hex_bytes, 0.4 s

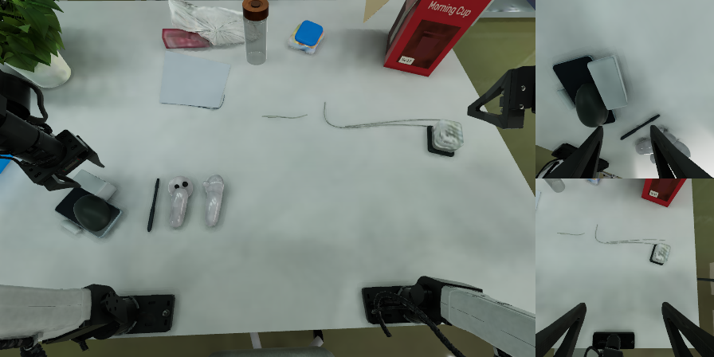R 354 242 222, -1 86 51, 100 -2 5, 94. L -405 455 212, 2 100 3, 64 -4 77, 59. Camera 559, 1 91 41, 100 -1 0

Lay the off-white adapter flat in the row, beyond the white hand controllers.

8008008008008008000008FF79C8018048166D75E1
